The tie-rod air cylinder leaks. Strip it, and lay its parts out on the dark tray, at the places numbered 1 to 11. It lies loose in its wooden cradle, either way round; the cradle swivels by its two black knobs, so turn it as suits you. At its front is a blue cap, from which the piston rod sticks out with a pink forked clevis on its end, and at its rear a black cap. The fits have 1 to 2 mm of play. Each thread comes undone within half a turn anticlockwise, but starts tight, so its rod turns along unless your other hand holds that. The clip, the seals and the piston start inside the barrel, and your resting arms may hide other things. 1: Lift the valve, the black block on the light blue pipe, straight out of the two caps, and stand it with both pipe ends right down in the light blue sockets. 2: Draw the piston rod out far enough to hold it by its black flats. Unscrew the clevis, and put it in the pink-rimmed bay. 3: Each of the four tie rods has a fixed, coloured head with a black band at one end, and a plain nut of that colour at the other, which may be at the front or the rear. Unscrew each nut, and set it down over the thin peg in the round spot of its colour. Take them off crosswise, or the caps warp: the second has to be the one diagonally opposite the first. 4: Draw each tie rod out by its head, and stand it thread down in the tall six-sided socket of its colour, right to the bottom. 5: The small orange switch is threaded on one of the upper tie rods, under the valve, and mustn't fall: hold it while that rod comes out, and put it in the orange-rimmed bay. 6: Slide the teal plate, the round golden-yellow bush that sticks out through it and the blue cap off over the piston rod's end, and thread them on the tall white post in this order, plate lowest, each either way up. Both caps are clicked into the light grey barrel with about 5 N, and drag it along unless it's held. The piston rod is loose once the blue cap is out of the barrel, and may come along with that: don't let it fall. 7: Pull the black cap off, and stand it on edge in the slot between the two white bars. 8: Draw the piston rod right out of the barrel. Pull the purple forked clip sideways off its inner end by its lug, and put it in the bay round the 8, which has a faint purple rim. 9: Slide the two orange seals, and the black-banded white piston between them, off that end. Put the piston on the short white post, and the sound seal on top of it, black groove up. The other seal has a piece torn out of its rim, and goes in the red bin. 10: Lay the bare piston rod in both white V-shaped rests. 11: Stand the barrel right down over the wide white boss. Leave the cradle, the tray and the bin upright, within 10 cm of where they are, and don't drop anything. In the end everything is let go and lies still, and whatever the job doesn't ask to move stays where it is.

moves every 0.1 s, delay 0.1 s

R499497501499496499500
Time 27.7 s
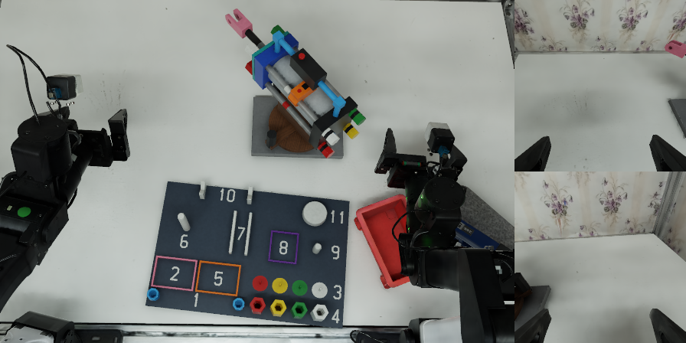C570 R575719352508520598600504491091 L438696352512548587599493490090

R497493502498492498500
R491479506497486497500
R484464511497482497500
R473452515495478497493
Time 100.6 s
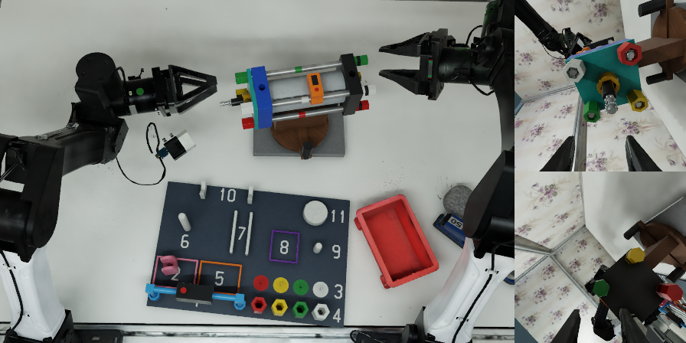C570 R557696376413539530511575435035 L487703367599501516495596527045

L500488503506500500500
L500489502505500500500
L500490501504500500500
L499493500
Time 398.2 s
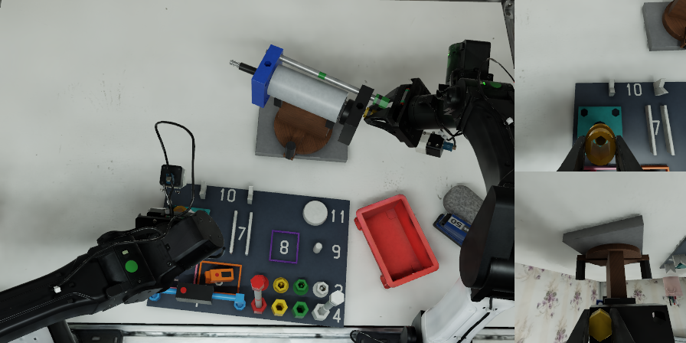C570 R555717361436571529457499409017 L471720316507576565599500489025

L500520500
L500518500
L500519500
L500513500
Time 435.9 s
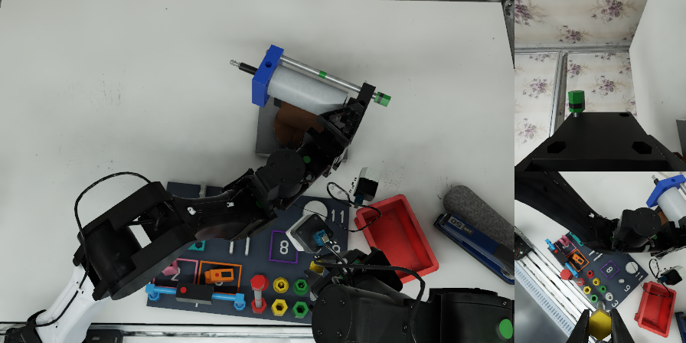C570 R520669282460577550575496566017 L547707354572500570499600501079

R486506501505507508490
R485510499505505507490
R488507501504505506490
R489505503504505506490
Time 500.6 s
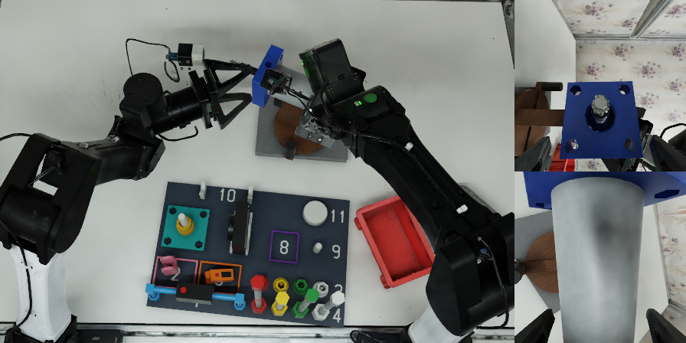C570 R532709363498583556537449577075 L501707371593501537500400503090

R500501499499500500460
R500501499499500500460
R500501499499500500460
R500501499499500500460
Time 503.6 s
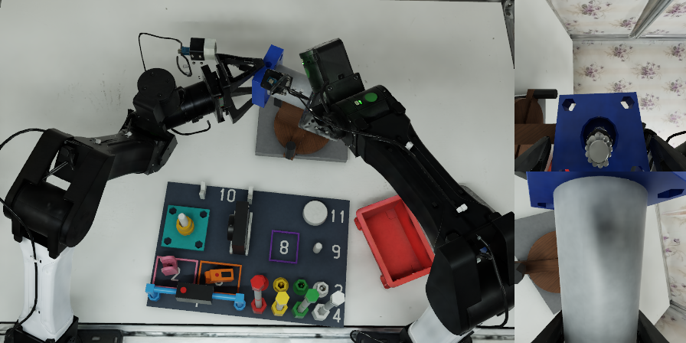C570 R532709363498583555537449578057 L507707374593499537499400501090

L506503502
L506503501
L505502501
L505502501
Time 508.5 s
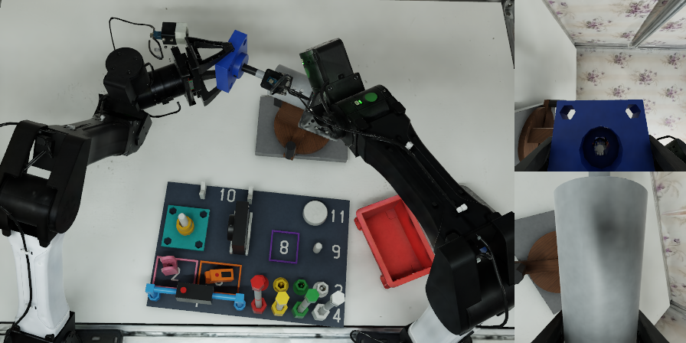C570 R532709363498583555537449578057 L494707383593501537500400504079

hold
L500498500
L500498500
L500498500
L500497500
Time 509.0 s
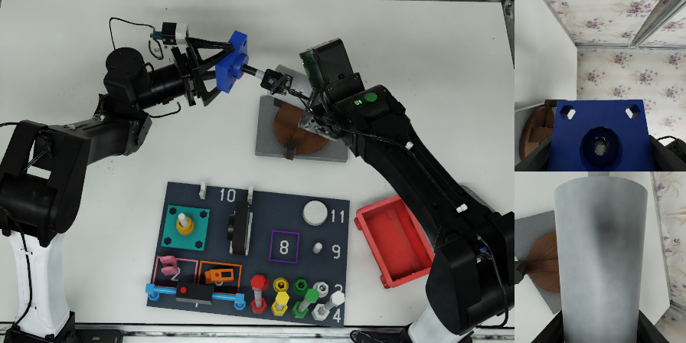C570 R532709363498583555537449578057 L494708383593501537500400504079

L500497500
L500497500
L500497500
L500497500
L500497500
L500497499
L500498499
L500498499
L500498499
L496498501
L491498503
L488498505
L485499507
L485499507
L487501506
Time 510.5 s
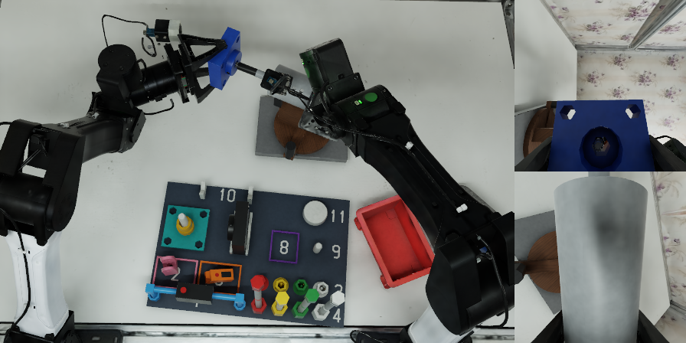C570 R532709363498583555537449578057 L490707384593501538500400503079

L488503505
L490504504
L491505504
L492507504
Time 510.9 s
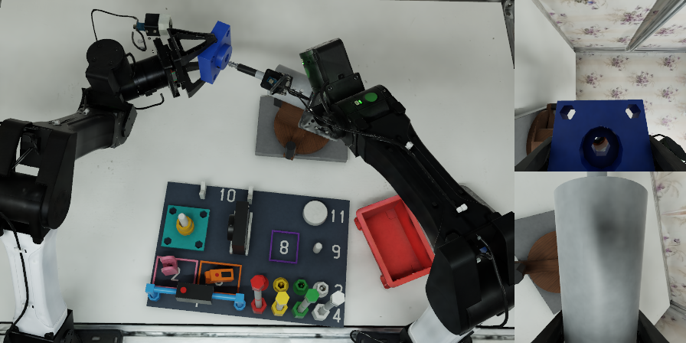C570 R532709363498583555537449578057 L486705386593500538499400502079

L493509504
L493510504
L494511503
L497513502497500500490
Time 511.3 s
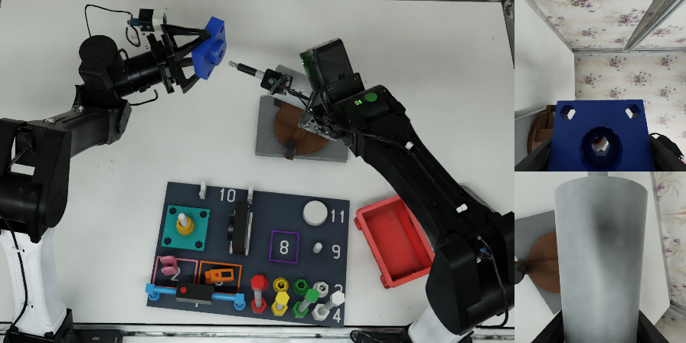C570 R532709363498583555537449578057 L484704387593499538499400501079

L499514501497500500490
L500514501497500500490
L500514501497500500490
L500514501497500500490
L500514501497500500490
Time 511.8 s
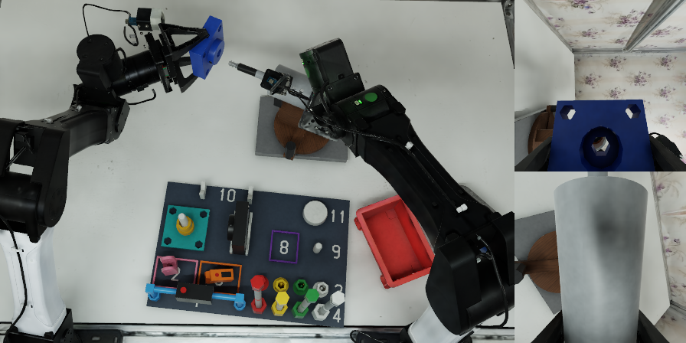C570 R532709363498583555537449578057 L483704388593499538499400501079

L500512501497500500490
L500507500
hold
hold
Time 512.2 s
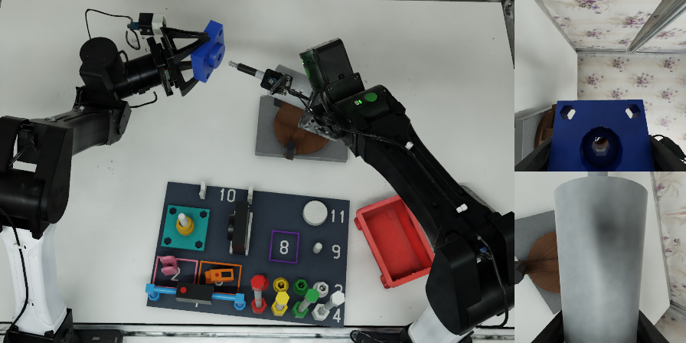C570 R532709363498583555537449578057 L483707388593501538499400503079

hold
L495496499501497504490
L490494498502494507490
L488494486504491513490
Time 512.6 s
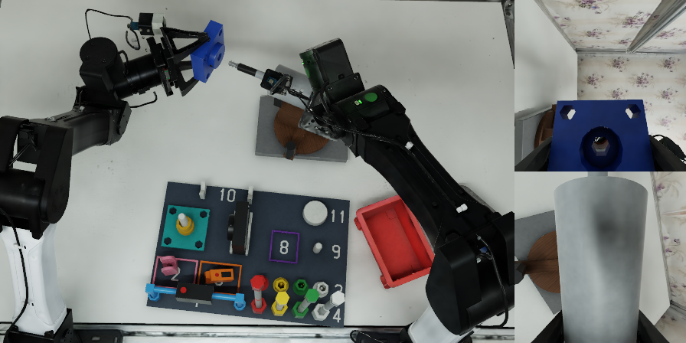C570 R532709363498583555537449578057 L483708388593501538500400503079

L487490475506489517490
L490488464508489520490
L493491460509490522490
L496498466507492519490
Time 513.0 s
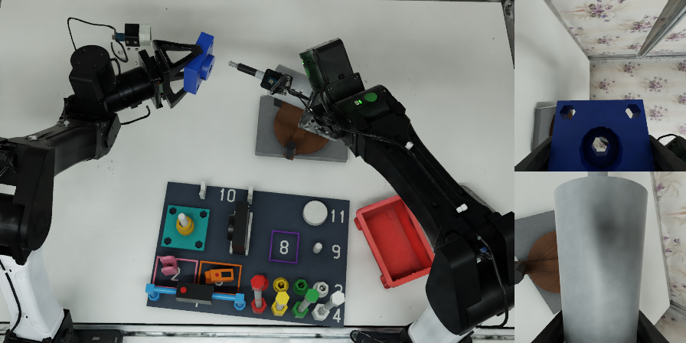C570 R532709363498583555537449578057 L478707380587512547514401500079

L499506463505494520490
L498509461505494521490
L497509462504495520490
L497504460506496520490
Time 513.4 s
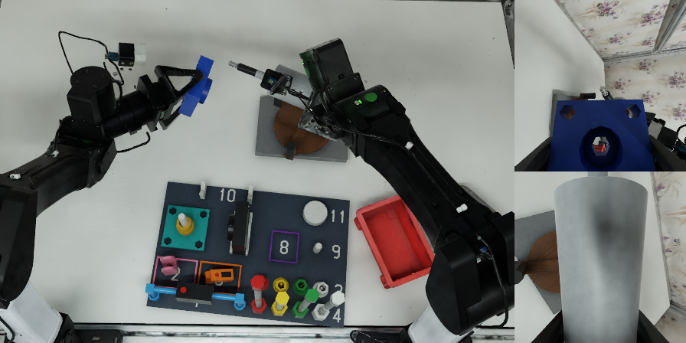C570 R532709363498583555537449578057 L478707368581525553531405496079

L496503459506496521490
L495506462505497520490
L495506460505498521490
L493508459505498523490
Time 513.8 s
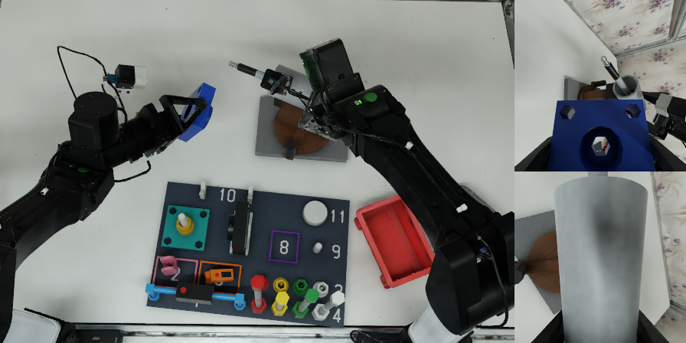C570 R532709363498583555537449578057 L478707357576533556545411492079

L493510464503498520490
L492510461504498522490
L491511460504498525490
L491512467503499521490
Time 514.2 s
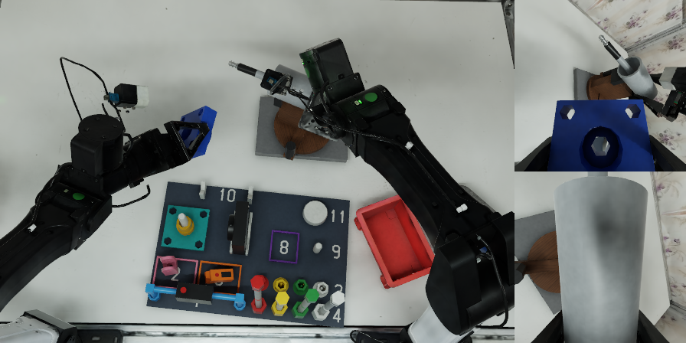C570 R532709363498583555537449578057 L477706345568543559561422486079

L489510466503499522490
L487513466504499525490
L485514460505499528490
L487513458506501530490
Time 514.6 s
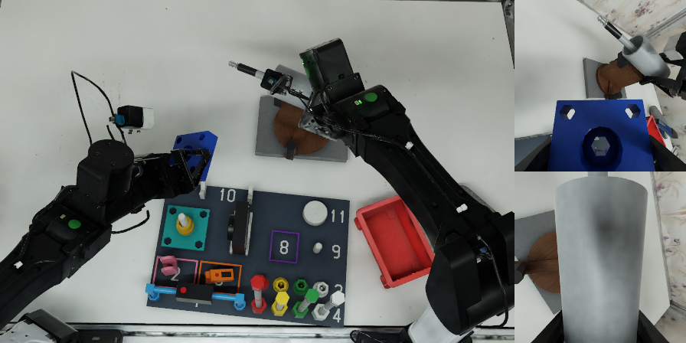C570 R532709363498583555537449578057 L477706335561551561574436480079

L483515464506500531490
L480517470505499531490
L480516480504498525490
L480513485505499524490
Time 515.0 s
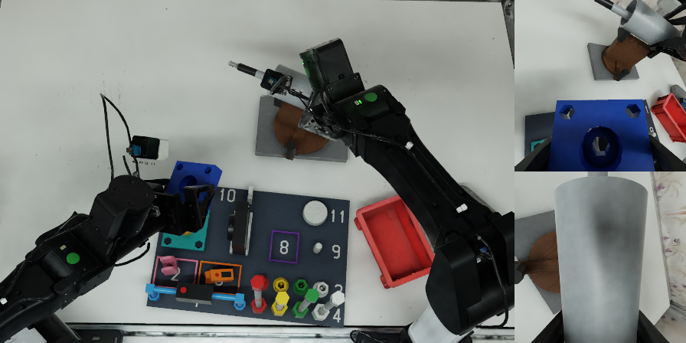C570 R532709363498583555537449578057 L477707323551559562585456472079

L482509488506499522490
L484507488506500521490
L486505490507501520490
L486503494507500519490
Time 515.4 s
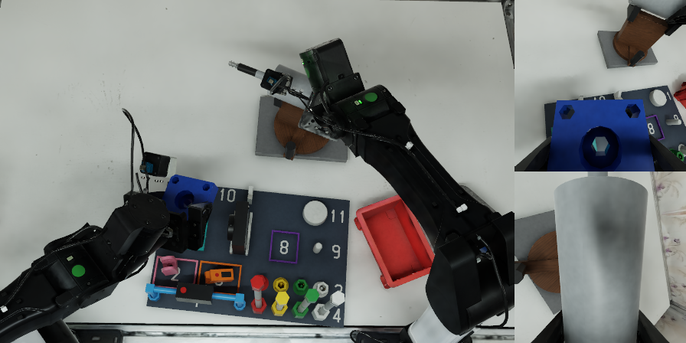C570 R532709363498583555537449578057 L475711318542565563591473468079

L487503495508501518490
L488502497507500515490
L489503499506500516490
L488506500506500517490
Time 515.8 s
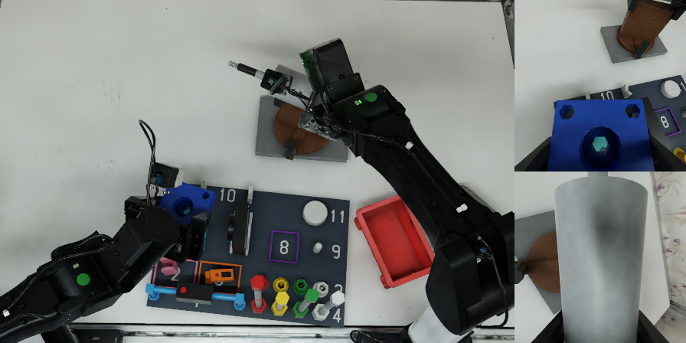C570 R532709363498583555537449578057 L474712316536566566592486464079

L489505501505500514490
L490501501504499510490
L490498502504499507490
L491499501503499506490
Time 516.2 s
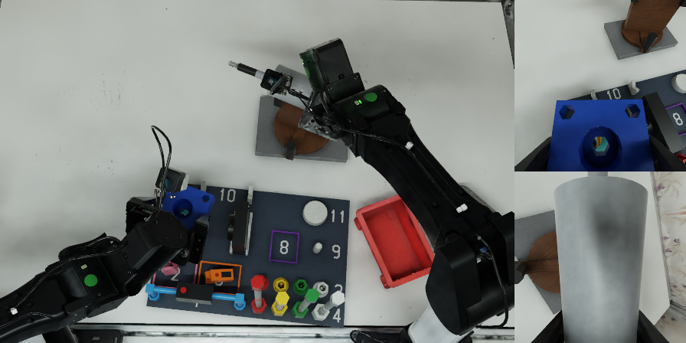C570 R532709363498583555537449578057 L473714316531567567593495463079

L492499500502499506490
L492499500502499505490
L493499500502499505490
L495498500501499503490
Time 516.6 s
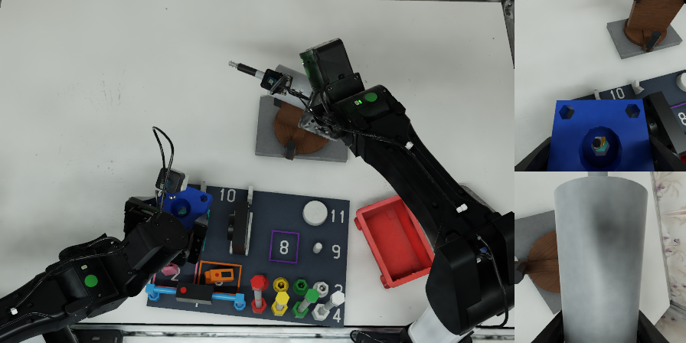C570 R532709363498583555537449578057 L472714317529567568593498463079

L497498500
L499497500
L500496501
L501496501
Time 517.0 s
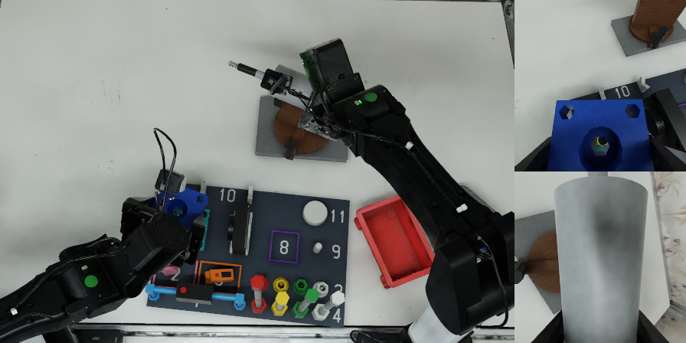C570 R532709363498583555537449578057 L471715316526568569593501463079

L501497500
L501499500
hold
hold
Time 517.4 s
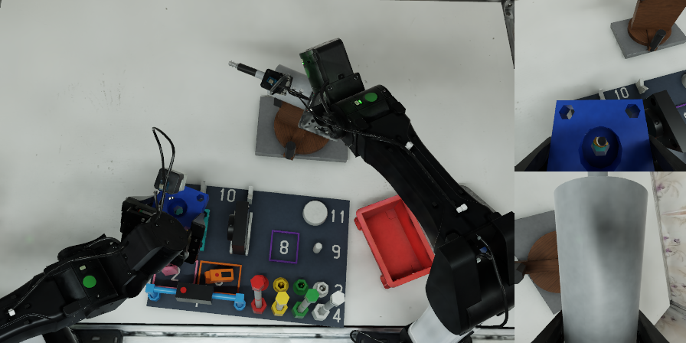C570 R532709363498583555537449578057 L471714317527567569593501463079

L501503500
L501506499
L501508499
L501511499
L501511499
L500512498
L499514498
L499517498
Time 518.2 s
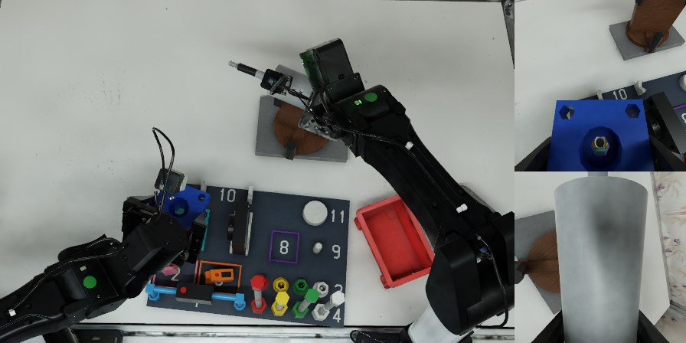C570 R532709363498583555537449578057 L472713317528566570593500463079

L498519498
L498520498
L498520498
L499519499
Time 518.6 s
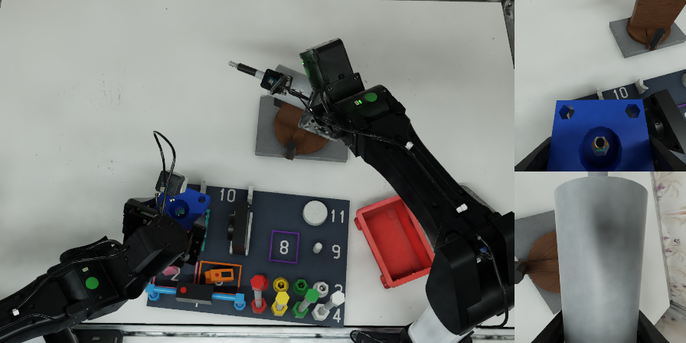C570 R532709363498583555537449578057 L472716317528566569593500463079

L499516499
L499513499
L499511499
L498511498
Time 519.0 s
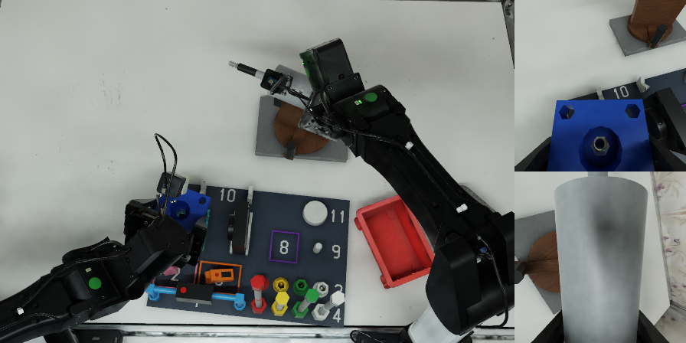C570 R532709363498583555537449578057 L472717317528566569593500463079

L498512498
L498510498
L499506499
L500502500
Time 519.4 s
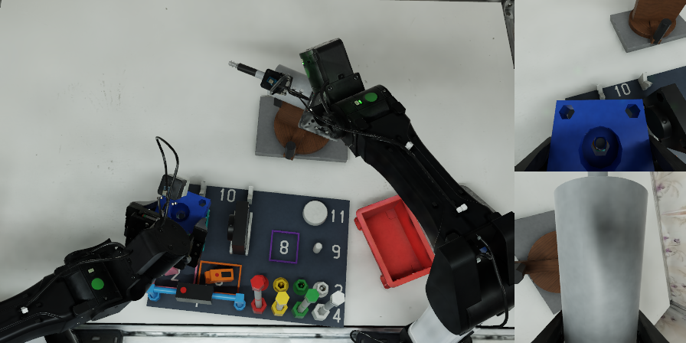C570 R532709363498583555537449578057 L471720316527567569593501463079

hold
hold
hold
L499507500
L499511499
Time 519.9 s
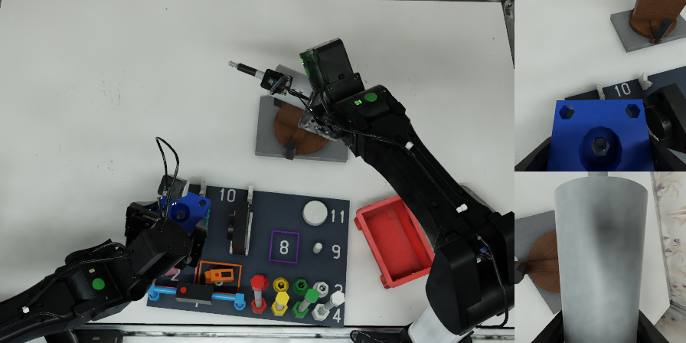C570 R532709363498583555537449578057 L472720316527567569593500463079

L499514499
L500510499
L500509500
L500509499
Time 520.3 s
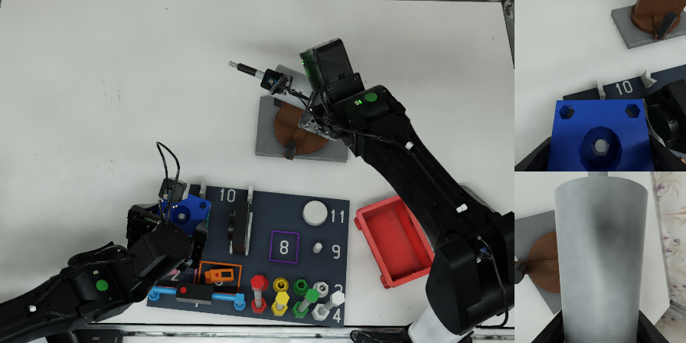C570 R532709363498583555537449578057 L471724316527567569593500463079

L500509499
L500509499
L500510499
L500507499
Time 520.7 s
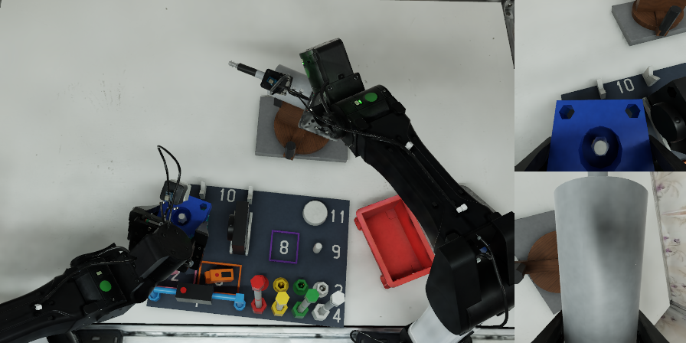C570 R532709363498583555537449578057 L471726316527567570593500464079

L500504499
hold
hold
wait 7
L500501500499500500514
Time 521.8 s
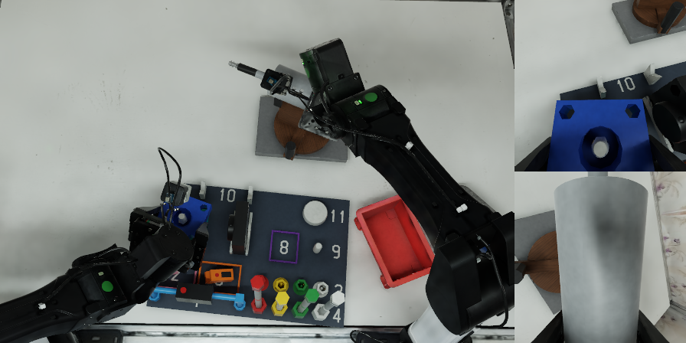C570 R532709363498583555537449578057 L471727316527567570593500464079

L500501500499500500512
L500501499499500500511
hold
hold
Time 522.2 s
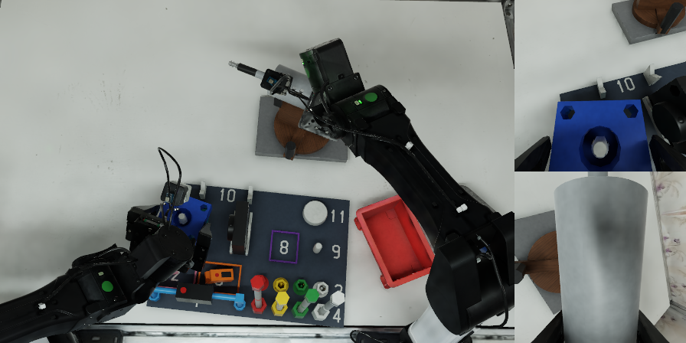C570 R532709363498583555537449578057 L471727316527567570593500464090

hold
L498493495
L496484491
L495474487
L496466488
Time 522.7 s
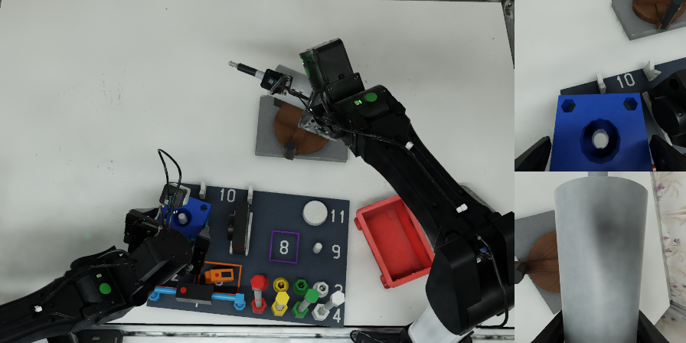C570 R532709363498583555537449578057 L471726314527568568593500463090

L495468491
L491474494500498502500
L491480498497496499500
L492482501495495495500
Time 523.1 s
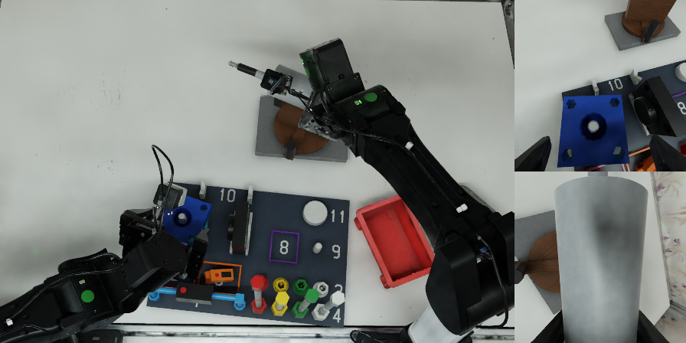C570 R532709363498583555537449578057 L471717312530567568592498462090

L498482508491493489500
L503482513489492484500
L509484520487492480500
L514488524486494478500
